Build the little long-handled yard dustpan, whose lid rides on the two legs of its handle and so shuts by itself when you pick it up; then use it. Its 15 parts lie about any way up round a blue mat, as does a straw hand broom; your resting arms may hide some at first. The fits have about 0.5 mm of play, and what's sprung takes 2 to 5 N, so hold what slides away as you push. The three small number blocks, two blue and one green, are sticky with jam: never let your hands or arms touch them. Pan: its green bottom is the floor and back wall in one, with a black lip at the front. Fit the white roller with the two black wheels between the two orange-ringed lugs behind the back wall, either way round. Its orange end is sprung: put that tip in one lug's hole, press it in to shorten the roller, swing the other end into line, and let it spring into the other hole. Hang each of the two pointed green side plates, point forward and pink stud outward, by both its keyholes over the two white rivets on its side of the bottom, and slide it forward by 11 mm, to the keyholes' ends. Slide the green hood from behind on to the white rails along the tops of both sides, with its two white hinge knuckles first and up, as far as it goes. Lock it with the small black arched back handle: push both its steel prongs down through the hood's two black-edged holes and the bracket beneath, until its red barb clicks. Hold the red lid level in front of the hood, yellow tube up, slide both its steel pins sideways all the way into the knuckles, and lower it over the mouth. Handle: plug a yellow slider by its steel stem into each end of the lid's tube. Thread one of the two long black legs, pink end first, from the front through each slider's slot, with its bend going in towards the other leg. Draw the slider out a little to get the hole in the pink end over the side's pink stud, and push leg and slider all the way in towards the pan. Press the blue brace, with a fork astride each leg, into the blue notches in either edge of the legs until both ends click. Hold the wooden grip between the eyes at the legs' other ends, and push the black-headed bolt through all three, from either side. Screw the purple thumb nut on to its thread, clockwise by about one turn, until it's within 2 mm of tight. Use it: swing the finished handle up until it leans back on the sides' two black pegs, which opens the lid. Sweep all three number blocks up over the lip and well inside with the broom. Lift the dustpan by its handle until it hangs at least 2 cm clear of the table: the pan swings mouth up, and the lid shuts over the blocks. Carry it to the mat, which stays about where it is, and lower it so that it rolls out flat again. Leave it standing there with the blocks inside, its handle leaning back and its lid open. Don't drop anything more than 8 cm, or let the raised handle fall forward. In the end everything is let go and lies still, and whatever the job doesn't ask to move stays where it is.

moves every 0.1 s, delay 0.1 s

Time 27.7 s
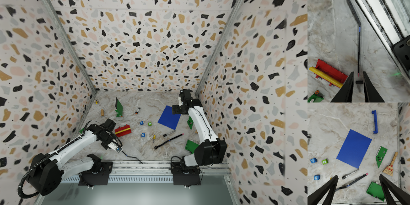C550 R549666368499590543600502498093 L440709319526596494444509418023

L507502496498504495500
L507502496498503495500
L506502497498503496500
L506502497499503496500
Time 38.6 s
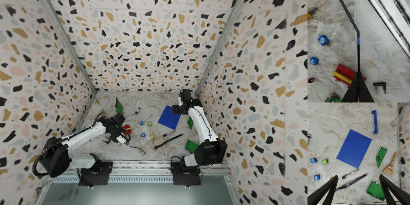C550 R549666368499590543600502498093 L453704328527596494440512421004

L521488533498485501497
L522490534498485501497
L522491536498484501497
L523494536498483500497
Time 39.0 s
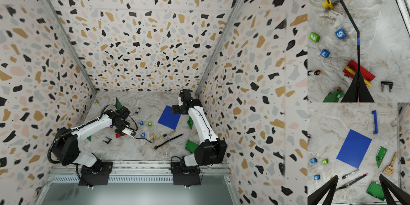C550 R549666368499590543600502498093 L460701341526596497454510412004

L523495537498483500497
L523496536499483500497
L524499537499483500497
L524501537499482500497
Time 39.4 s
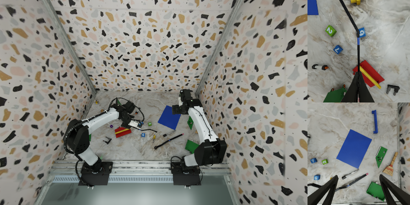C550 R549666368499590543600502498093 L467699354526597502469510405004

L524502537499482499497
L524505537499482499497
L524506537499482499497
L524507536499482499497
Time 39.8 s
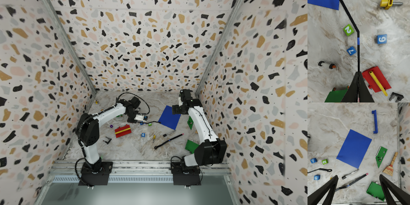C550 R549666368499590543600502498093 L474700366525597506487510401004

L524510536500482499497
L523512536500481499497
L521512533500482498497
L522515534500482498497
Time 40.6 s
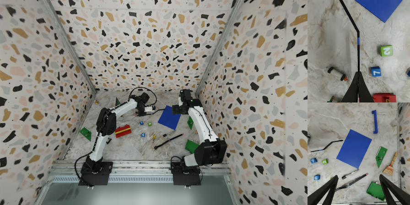C550 R549666368499590543600502498093 L486708387524596515521510403004

L511509515500491498497
L512509517501491498497
L511511515501492499497
L508510511501494499497
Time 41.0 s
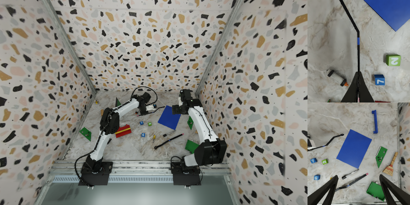C550 R549666368499590543600502498093 L489711391523596517532509406004

L508508510501495499497
L508506510501496499497
L509506512502496499497
L508507510501496499497
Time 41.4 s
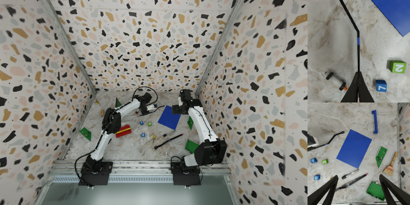C550 R549666368499590543600502498093 L490713394523596519537509408004

L507508509501497499497
L506507507
L505505506
L505503505
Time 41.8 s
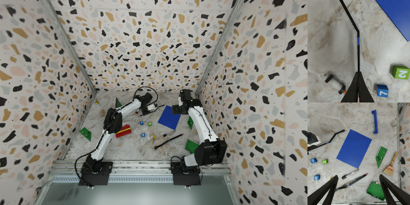C550 R549666368499590543600502498093 L491714395522596519540509409004

L505502505
L505502505
L505502505
L505502505
L504502504
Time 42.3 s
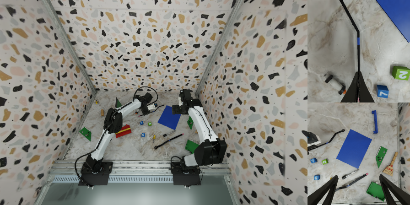C550 R549666368499590543600502498093 L491715395522596520541509409004

L504502504
L504502504
L503502504
L503502504
L503502504
L503502504
L503502504
L503502504
L503501504
L503500503
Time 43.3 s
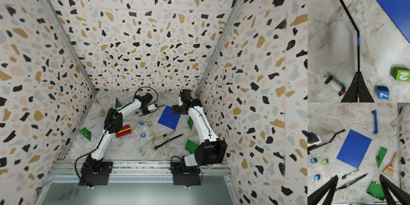C550 R549666368499590543600502498093 L491715395522596520541509409004

L502499502
L502498502
L502498502
L502498501
L502499501
L501499501
L502499501
L502499501
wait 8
L499505500
L499509500
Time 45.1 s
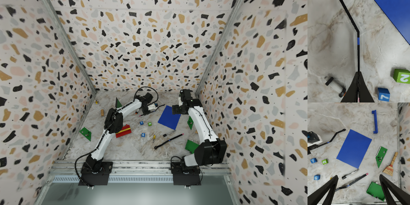C550 R549666368499590543600502498093 L492715396523595521541510409004

L499509500
L498513498
L496516496
L496518495498500502497
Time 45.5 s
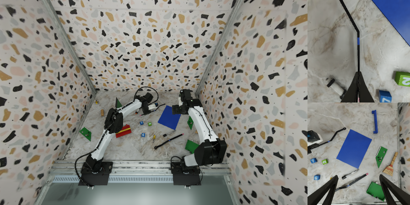C550 R549666368499590543600502498093 L493715397524594523541511409004

L495519495497500503497
L496517496498500502497
L497517496
L497513496
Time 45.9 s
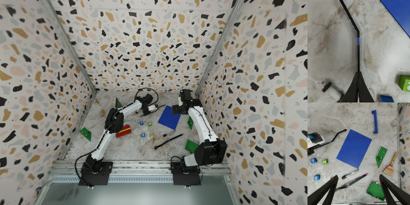C550 R549666368499590543600502498093 L493719397524595522541511409004

L497510496
L496509495
L496509495498501502497
L496509494498500502497
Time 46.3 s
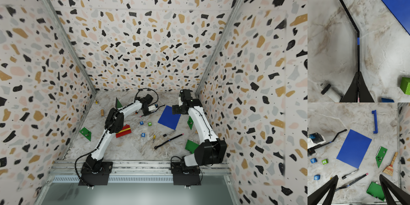C550 R549666368499590543600502498093 L493719398524594522541511409004

L496508494498501502497
L496508494498500502497
L496508494497500502497
L495508494497500502497
L495508494497500502497
L495508494497500502497
L495508494498500502497
L495508494497500502497
L495508494497500502497
L495507495498500502497
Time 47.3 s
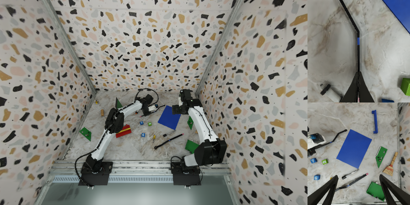C550 R549666368499590543600502498093 L493720398524594523541511409004

L495508495498500502497
L495507495498500502497
L495508495497500502497
L495508495497500502497
L495507495497500502497
L495507495498500502497
L495508495498500502497
L495508495497500502497
L495508495497500502497
L495507495497500502497
L495507495497500502497
L495507495498500502497
L495507495498500502497
L495507495498500502519
L495508495497500502519
L495508495497500502514
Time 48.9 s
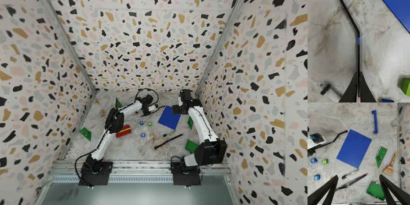C550 R549666368499590543600502498093 L493720397524594523541511409014

L496506495
L496506495
L495506495
L495506495
L495506495
L495506495
L495506495
L496506496
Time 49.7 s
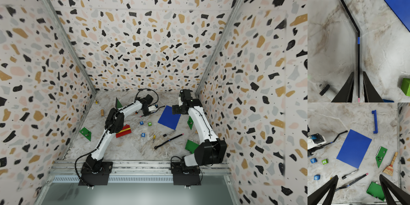C550 R549666368499590543600502498093 L493720397524595522541511409021

L496504497
L497504497
L497503497
L497503498
L497503498
L497503497
L497503497
L497503498
L497503498
L497503498
L497503498
L495501496
L494499495498501502500
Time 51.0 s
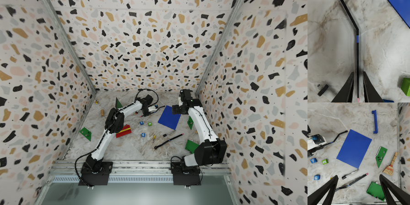C550 R549666368499590543600502498093 L493721397523595521540511409021

L493492494
L494482494
L493475492
L492469491
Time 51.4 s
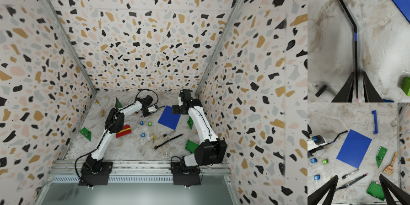C550 R549666368499590543600502498093 L492722396522596520540510409021

L492462492
L494455495
L490450508505496494513
L486447521507492490513
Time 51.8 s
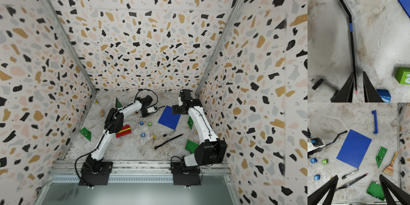C550 R549666368499590543600502498093 L489720392518597515539507408024

L481446530508489487507
L475447536508487485500
L476447537509486484500
L475441540511485482500
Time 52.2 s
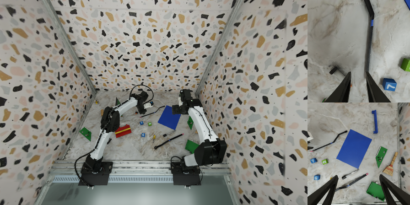C550 R549666368499590543600502498093 L481713399522596519548507413034

L473434543513484479500
L467429545514483478500
L478438535513487482500
L477438533513488483500
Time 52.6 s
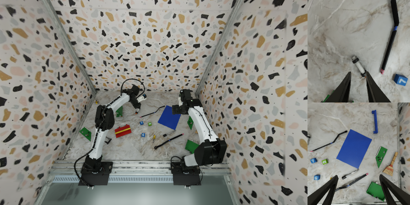C550 R549666368499590543600502498093 L471706408529592527561504421034

L474436532514488482500
L468430534515486481500
L474435528515489484500
L468432528515488484500
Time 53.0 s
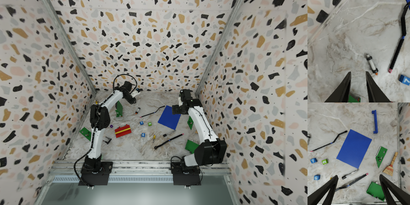C550 R549666368499590543600502498093 L458698418534586537573500431034

L467431526516488483500
L466432524515488483500
L464431522515489483500
L464433519515489484500
